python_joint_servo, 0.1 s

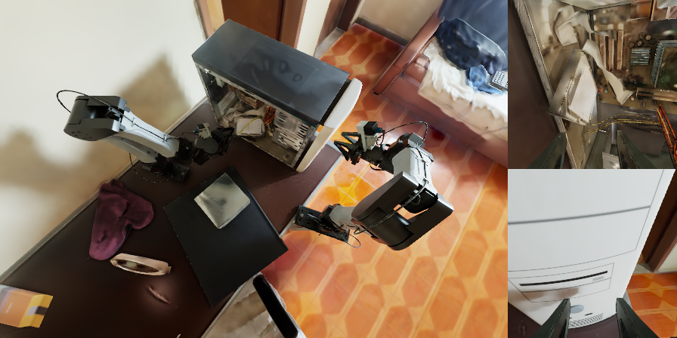R joints -23 82 50 -54 -73 -85, 277 -294 186, 40 87 -30, 91 -42 -2, 46. L joints -70 81 15 35 -48 -112, 217 117 89, 89 -29 -35, 32 -15 93, 50. Camera -116 -115 767, 30 12 -95, 33 -94 -2
right.servo_j([-0.409, 1.436, 0.877, -0.946, -1.272, -1.482])
right.gripper.move(0.046)
left.servo_j([-1.220, 1.419, 0.259, 0.610, -0.831, -1.948])
left.gripper.move(0.050)

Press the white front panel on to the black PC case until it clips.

right.servo_j([-0.409, 1.432, 0.876, -0.938, -1.286, -1.469])
right.gripper.move(0.045)
left.servo_j([-1.221, 1.419, 0.259, 0.611, -0.833, -1.948])
left.gripper.move(0.049)
